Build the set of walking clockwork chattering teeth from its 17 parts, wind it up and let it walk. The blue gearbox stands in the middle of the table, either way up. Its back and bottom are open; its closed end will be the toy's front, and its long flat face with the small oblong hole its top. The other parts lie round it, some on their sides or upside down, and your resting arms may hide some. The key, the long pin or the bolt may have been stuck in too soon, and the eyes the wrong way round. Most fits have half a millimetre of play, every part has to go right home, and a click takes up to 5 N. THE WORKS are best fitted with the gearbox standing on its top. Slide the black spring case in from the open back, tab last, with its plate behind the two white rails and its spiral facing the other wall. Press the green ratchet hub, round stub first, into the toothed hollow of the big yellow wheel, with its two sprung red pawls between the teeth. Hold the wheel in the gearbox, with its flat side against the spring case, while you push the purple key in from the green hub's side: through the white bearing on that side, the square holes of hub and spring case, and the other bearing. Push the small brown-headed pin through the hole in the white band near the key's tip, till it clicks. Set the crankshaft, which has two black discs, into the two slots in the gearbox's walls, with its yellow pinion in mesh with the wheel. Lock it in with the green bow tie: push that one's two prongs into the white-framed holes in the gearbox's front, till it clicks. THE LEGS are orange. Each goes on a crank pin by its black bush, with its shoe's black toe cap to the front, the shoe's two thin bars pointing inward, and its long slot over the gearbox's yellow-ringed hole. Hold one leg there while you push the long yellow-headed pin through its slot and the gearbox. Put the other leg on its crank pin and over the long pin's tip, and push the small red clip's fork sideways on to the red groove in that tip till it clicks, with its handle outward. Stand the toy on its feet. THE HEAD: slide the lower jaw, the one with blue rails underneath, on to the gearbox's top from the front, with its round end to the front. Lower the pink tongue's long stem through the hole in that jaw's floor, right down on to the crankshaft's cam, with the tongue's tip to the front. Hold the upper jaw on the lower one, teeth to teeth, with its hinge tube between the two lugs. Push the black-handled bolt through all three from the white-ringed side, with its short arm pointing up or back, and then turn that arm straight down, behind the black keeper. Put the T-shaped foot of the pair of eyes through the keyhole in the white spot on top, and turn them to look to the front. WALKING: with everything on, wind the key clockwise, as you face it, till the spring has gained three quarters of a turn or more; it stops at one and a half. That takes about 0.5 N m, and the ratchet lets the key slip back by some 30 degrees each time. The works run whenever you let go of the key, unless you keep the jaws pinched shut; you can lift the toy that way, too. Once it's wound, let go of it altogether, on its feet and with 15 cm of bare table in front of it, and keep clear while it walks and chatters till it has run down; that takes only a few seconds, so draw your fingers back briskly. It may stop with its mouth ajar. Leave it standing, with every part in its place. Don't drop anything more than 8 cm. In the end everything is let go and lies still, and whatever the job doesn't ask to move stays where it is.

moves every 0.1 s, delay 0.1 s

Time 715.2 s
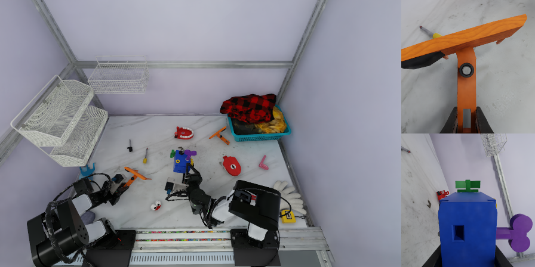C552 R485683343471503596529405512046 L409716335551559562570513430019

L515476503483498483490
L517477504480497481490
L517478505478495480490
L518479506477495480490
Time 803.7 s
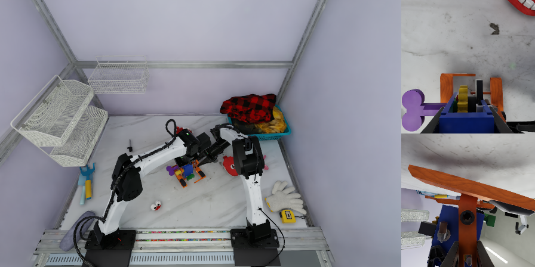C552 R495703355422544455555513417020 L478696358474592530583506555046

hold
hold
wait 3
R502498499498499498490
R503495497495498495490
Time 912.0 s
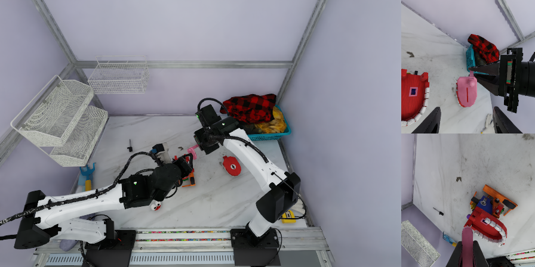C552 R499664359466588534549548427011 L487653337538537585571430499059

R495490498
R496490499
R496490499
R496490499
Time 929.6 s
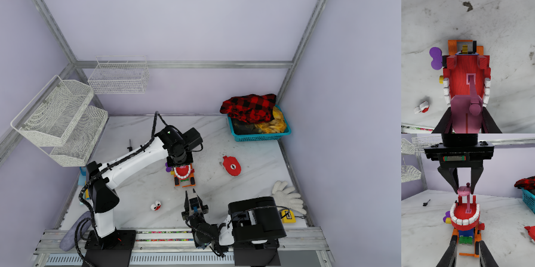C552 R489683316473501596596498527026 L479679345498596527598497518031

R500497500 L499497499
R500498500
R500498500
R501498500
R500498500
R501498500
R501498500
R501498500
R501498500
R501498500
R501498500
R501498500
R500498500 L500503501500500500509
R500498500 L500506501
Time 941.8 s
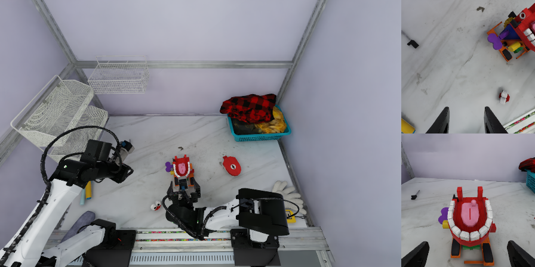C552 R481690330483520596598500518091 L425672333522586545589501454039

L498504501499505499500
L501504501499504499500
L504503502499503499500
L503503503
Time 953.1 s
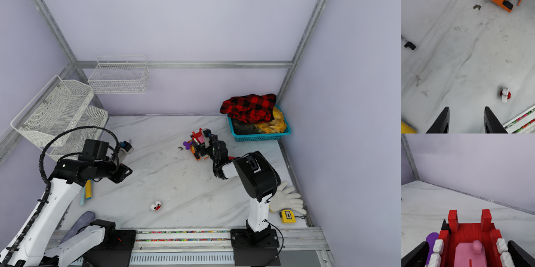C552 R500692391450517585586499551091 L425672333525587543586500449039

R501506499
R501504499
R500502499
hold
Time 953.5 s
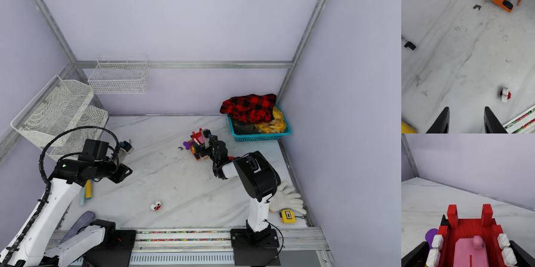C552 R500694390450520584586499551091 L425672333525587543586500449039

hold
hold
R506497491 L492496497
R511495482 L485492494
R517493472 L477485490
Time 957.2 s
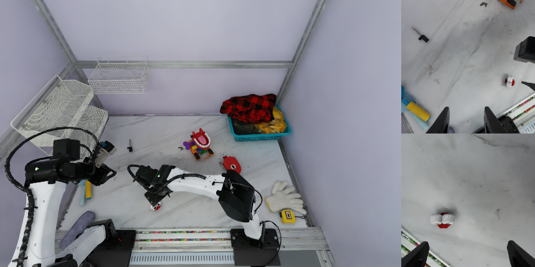C552 R456702319482597517571501570091 L412665328525586544586500450039

R498517476487499485500
R502515479488500485500
R504514482490500487500
R505514484491500488500
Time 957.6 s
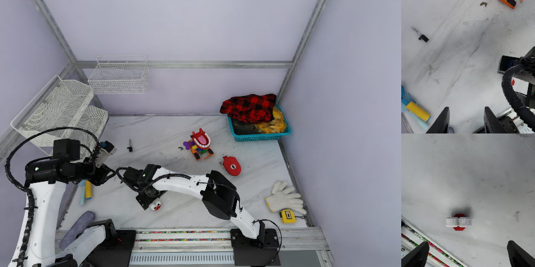C552 R449705316488599507570503571091 L412665328525586544586500450039

R508514485492500488500
R507512486493500489500
R507512487494500489500
R507512487494500489500
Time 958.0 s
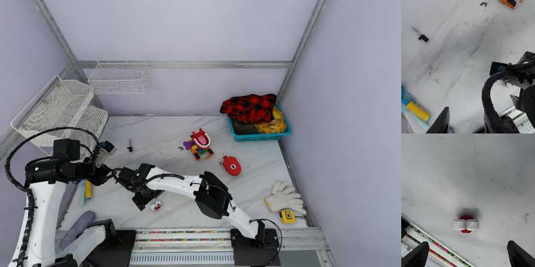C552 R446707314492600502570504571091 L412665328525586544586500450039

R507512487494499489500
R510511488494500490500
R514510489495500490500
R516509490496500491500
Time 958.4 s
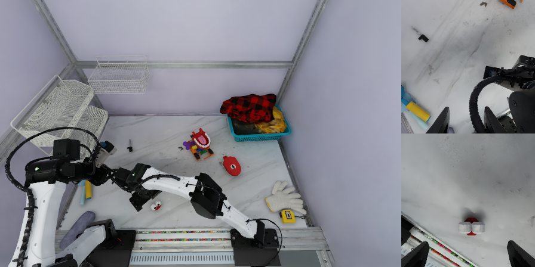C552 R444708313494600500570505571091 L412665328525586544586500450039

R514508491497500492500
R513508492497500492500
R513508492497500492500
R511508493498500493500
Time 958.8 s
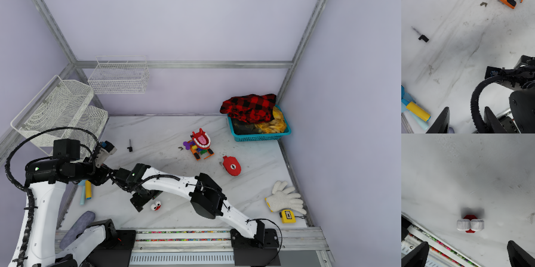C552 R445708313496600499570504571091 L412665328525586544586500450039

R508506494498500495500
R504503497
R502501499
hold
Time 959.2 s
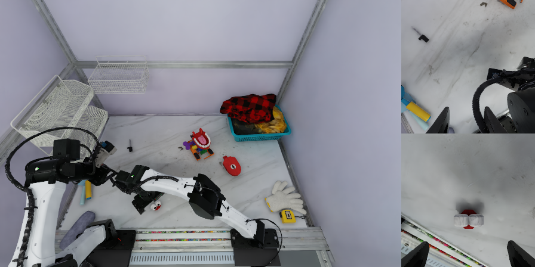C552 R448710311502600497570501571091 L412665328525586544586500450039

hold
hold
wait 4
R499509500501500500489
R499516500501500500489
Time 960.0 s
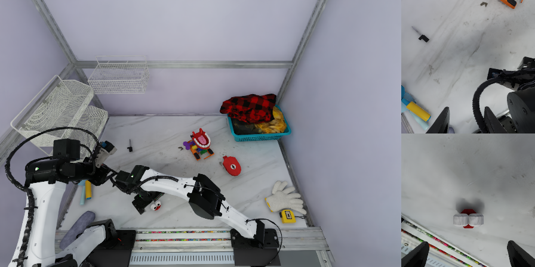C552 R448710311502600496570501571089 L412665328525586544586500450039

R500518499500500500493
R501520498
R500518499
R499518499
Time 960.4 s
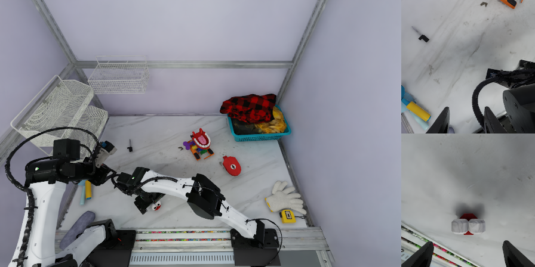C552 R448714311502600496570501571080 L412665328525586544586500450039

R500517499
R500513499
R501512499
R501512499
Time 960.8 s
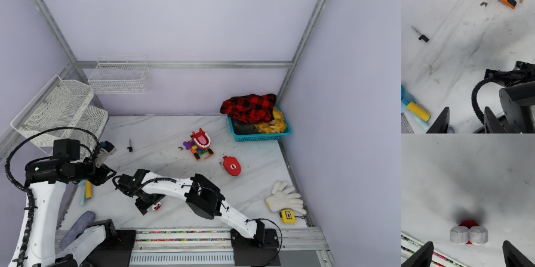C552 R447717311501600497570502571080 L412665328525586544586500450039

R502514499
R502514499
R502512499
R502509499
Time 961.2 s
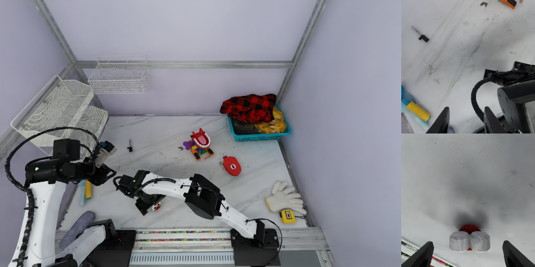C552 R447719311501600497570502571080 L412665328525586544586500450039

R502507499
R503506499
R503506498
R504506498
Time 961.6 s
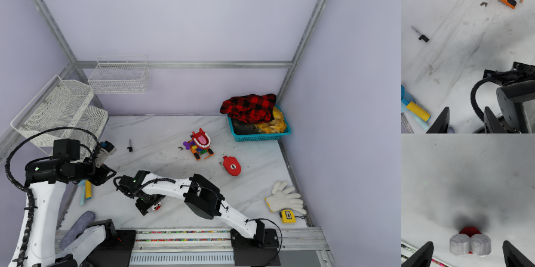C552 R447720311501600497570502571080 L412665328525586544586500450039

R503505499
R501502499
hold
R500499500501500500460
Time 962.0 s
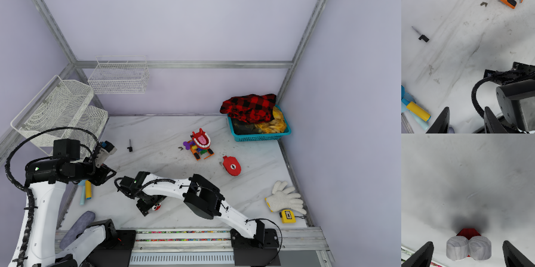C552 R448721310502600496570501571080 L412665328525586544586500450039

R500500499500500500460
R500500499500500500460
R500499499500500500460
R500499499500500500460
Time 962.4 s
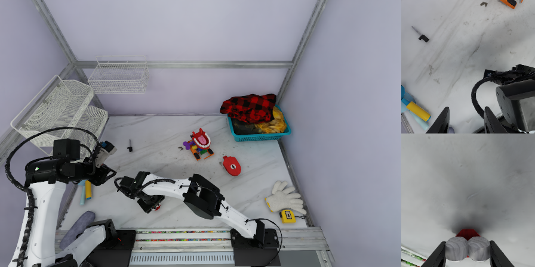C552 R447721310502600496570501571048 L412665328525586544586500450039

R500499499500500500460
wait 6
R501489501
R502479501
R508472505502504500490
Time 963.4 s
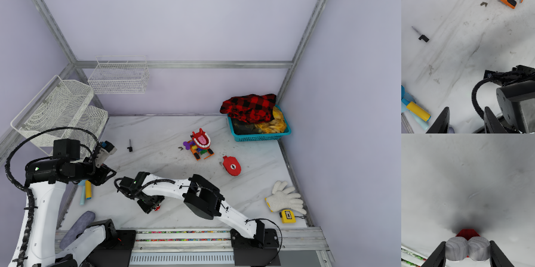C552 R448721310502600496570501571048 L412665328525586544586500450039

R513467509503508502490
R524467516506515502490
R533466523509520503490
R524471523509517504490
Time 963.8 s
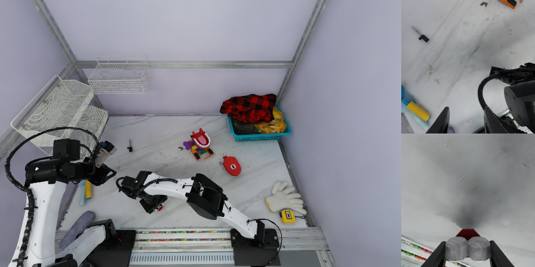C552 R453717309505600496575498566048 L412665328525586544586500450039

R523476527510518505490
R524480528511520505490
R521484523509517503490
R523481525510518504490
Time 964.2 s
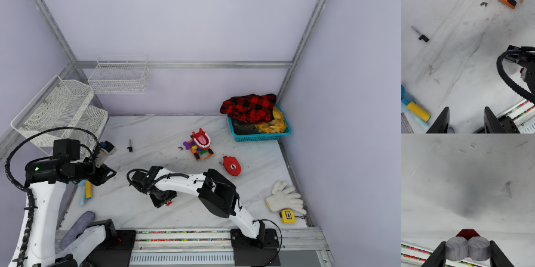C552 R464714314506600501585494552048 L412665328525586544586500450039

R525480528512520505490
R523482523510517504490
R525480526511519504490
R526481529512521504490
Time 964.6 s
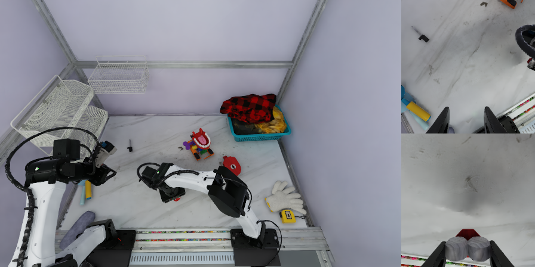C552 R473711319507600506593491536048 L412665328525586544586500450039

R524485524510517503490
R527484526511519503490
R529484528513520503490
R524485523511517503490
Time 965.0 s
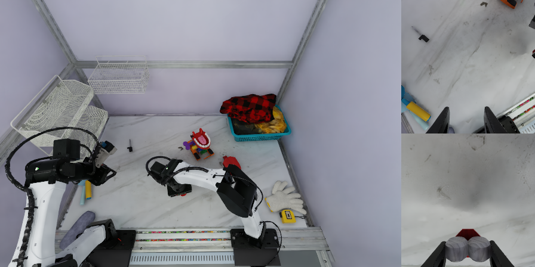C552 R481710324508599511598490519048 L412665328525586544586500450039

R527484526512519503490
R530484528513520503490
R526487524511517502490
R529486526512519501490
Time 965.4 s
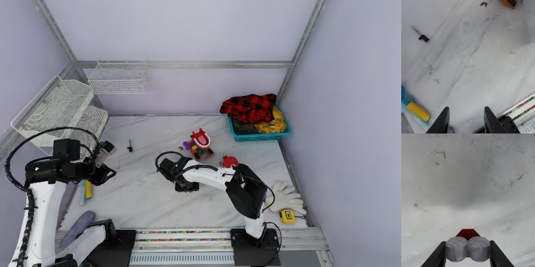C552 R490708328511598516599489500048 L412665328525586544586500450039

R531486528513520501490
R527488522511516501490
R531487525512518501490
R534487527513520501490
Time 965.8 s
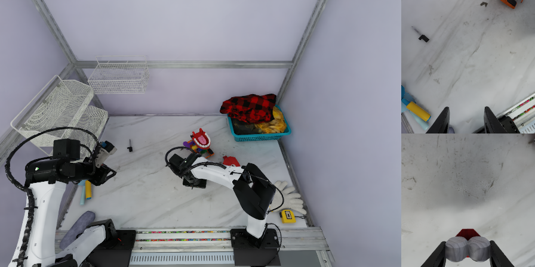C552 R499708333515597519598489482048 L412665328525586544586500450039

R528488523511517501490
R532488525512519501490
R534488527513520501490
R528489522511516500490
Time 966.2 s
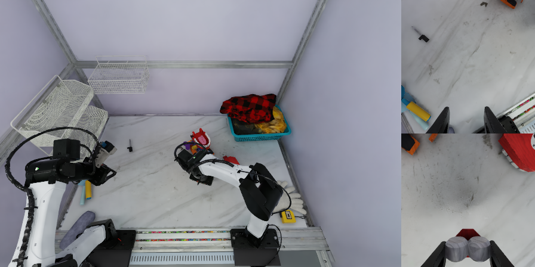C552 R508707338518596522593490465048 L412665328525586544586500450039

R532488525512518500490
R534489526513520499490
R529490521512516499490
R534489524513518499490
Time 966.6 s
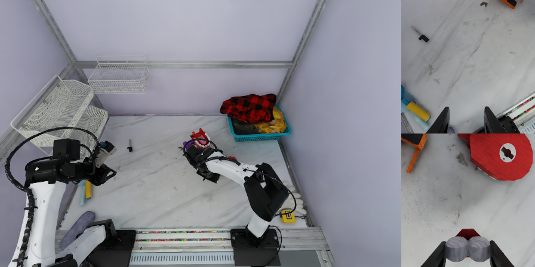C552 R518707343523594524585493448048 L412665328525586544586500450039

R536489526513520499490
R529489522512516499490
R534489524513518499490
R537490524513520498490
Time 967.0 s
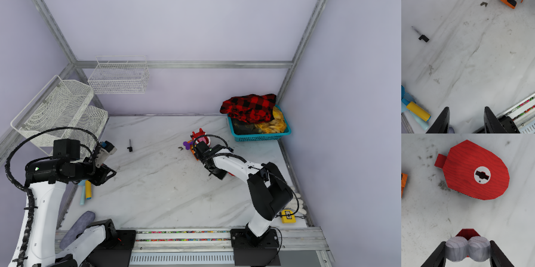C552 R527707348528593525574496433048 L412665328525586544586500450039

R531490521512516499490
R534490524512518498490
R533491522512517498490
R530491521512515498490
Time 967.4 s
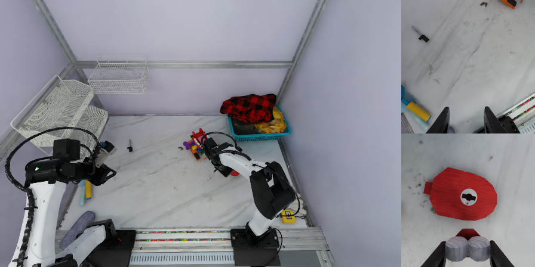C552 R535707352532591525562500421048 L412665328525586544586500450039

R529495519511514497490
R524498517510512497490
R522499517509511497490
R518498514507509497490
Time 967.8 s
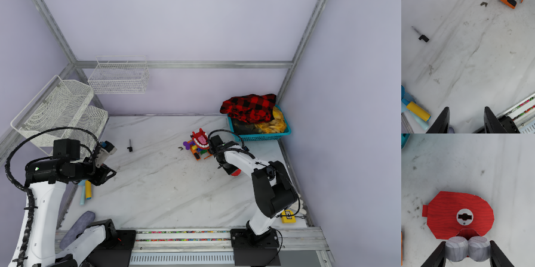C552 R542708356535590527551505414048 L412665328525586544586500450039

R514502512506506496490
R510504509504504496490
R509506508504503496490
R509506508504503496490
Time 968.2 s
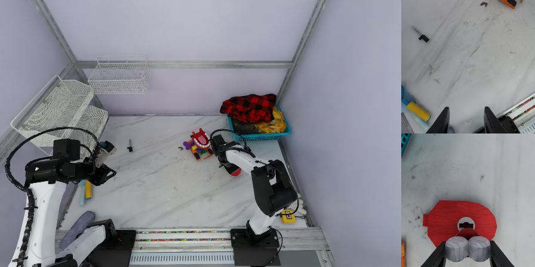C552 R544709357536589527547508412048 L412665328525586544586500450039

R509505508504503496490
R509505508504503496490
R509502508504502496490
R509500507504502496490
